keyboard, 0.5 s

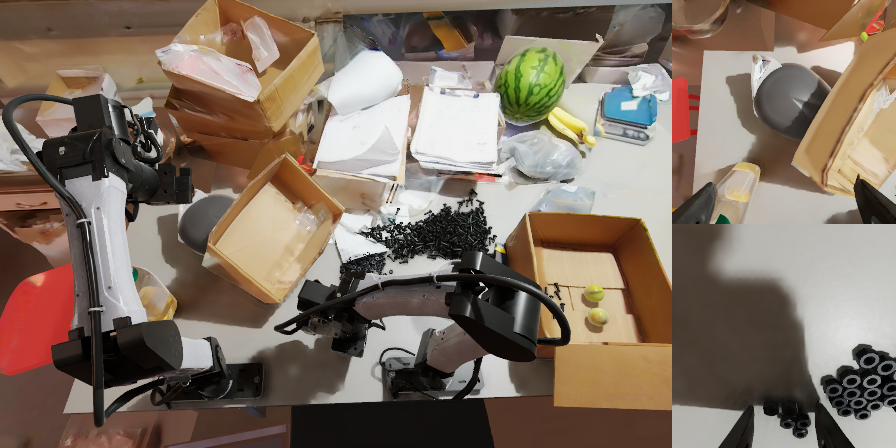R 19 851 249, 1 100 -1, 20 1 98, 40. L -328 553 439, -4 88 48, 100 1 6, 92. Camera 865, -2 83 55, 100 2 0

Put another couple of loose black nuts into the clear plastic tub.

R> w2 i1 x16
